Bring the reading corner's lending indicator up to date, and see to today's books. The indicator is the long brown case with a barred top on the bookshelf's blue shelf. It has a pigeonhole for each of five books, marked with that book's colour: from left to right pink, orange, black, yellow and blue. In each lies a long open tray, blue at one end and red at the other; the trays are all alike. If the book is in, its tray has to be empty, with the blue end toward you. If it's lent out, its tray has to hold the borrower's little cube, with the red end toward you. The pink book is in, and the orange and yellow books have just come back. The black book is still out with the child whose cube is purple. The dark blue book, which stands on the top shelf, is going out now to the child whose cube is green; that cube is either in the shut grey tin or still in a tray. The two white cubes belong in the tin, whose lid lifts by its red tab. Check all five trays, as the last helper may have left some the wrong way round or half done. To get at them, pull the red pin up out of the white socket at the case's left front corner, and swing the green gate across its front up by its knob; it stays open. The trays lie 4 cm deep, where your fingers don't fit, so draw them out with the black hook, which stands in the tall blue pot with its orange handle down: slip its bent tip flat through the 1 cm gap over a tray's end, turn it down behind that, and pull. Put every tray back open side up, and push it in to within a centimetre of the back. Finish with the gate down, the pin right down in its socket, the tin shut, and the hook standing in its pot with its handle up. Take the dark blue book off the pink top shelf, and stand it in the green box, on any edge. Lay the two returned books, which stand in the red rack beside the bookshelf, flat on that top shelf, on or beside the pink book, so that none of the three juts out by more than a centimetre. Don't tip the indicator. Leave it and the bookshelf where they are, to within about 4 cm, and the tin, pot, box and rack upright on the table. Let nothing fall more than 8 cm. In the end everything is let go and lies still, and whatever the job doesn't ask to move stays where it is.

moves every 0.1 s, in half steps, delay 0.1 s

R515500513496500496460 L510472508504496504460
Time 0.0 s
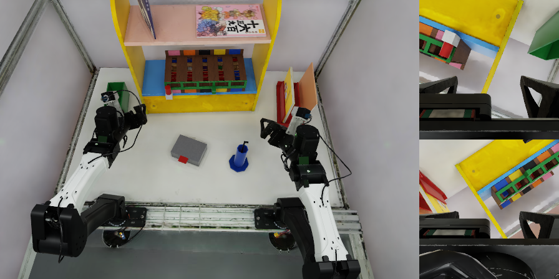C561 R559683364476532592419442499093 L426684389516535592408540500093

R529502525492500492460 L521446515508492508460
R529500527492498492463 L521438519508490510476
R529492531494494490484 L515416525513486511495
R530484533495490488492 L509412526513482511500
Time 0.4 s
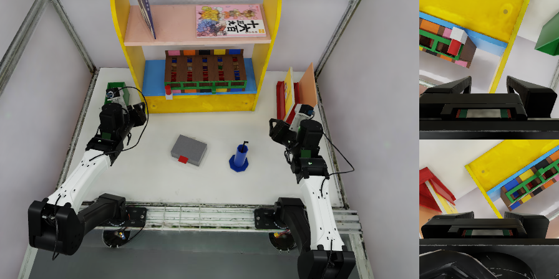C561 R564686367480538590418444506043 L431679390515534593407537501051

R538482540493490486500 L513408527513480513500
R521486529497490488500 L505432520511482512500
R521490527495488488500 L501434518511482512500
R527490529493490486500 L503432518509480514500
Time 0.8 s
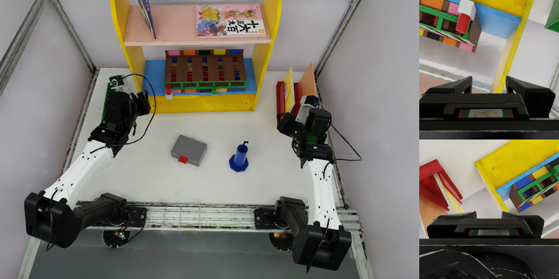C561 R570685373482544588415448509039 L436667393510528595406533499050

R540484540493490484500 L513414523511480516500
R546486544491492482500 L517402525515480517500
R546496542487490483500 L511404524513480519500
R542492540489490484500 L507416520511480520500
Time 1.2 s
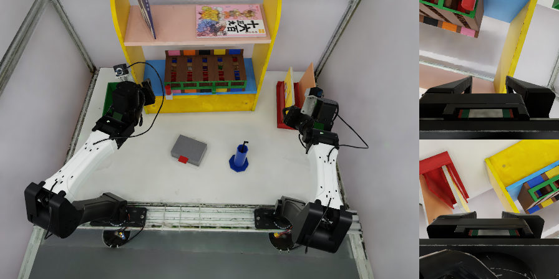C561 R578685380484552584412454511039 L440655397501523597404528495050

R546492544489490484500 L509416520511480520500
R548498544485490483500 L511416520511480520500
R544498540487492485500 L509424518509480520500
R548500540485492485500 L509422516509480520500
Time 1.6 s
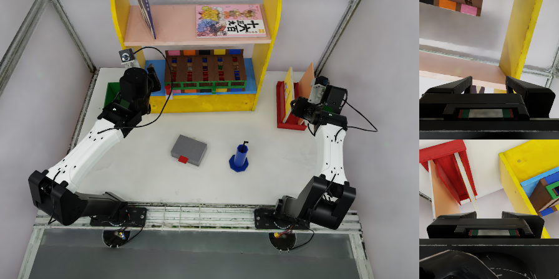C561 R585684387486558581409461513039 L445644400494517598403523490050

R554502542483494483500 L509420516509480520500
R552502536485496485500 L507430514507482518500
R552506536483496483500 L509428514509482520500
R554508534481496483500 L511428516507482520500
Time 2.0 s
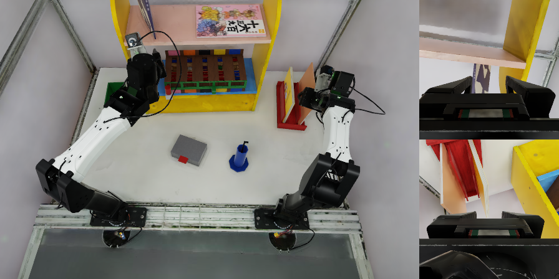C561 R594683396490564576406469513039 L449631404486509599403517485050

R545504530483496485500 L509440512507486518500
R549508530483496485500 L511434514507484518500
R551512530479496485500 L511430514507484520500
R558514541479496485500 L519418519509482520500
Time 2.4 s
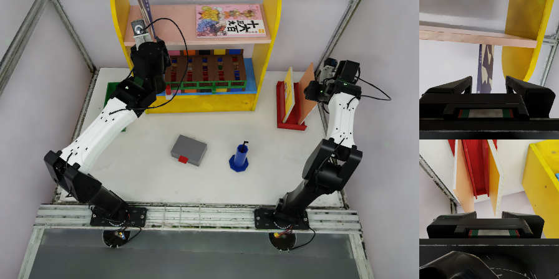C561 R602682403494570571404477514039 L453621406480503598403512480050

R556522541479498485500 L517426517507484520500
R537526522481498489500 L508452510503486518500
R523532515486498493500 L501466514499488516500
R515532513490498494500 L497474516499490514500
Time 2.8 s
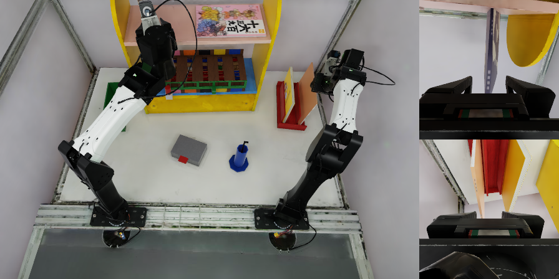C561 R609683411498575566402485515039 L457610409474496597404508475050

R515532519492498496500 L499474520499492512500
R511528518494498496500 L499484516498494510500
R509520514 L495490518496494510500
R506512510 L491496518496494508500
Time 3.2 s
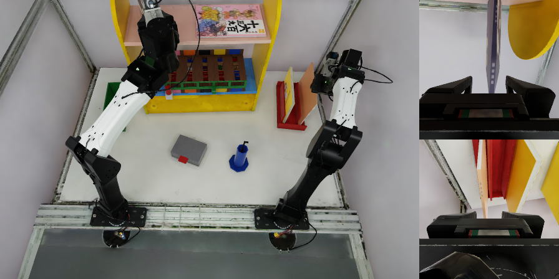C561 R611687413499577563402486516039 L459606412473494596404506473050

R506508510 L487496521496494508500
R507508512 L487500521496496506500
R507510514 L489498521496498506500
R507510514 L491498522498498506500
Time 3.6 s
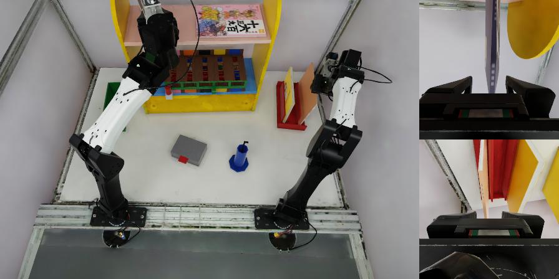C561 R612688413500578563402487516039 L458605414471494595404505471050

R505508512 L493498516498498506500
R505504512 L497500512496500506500
R505504512 L500498508
R507504512 L498496506
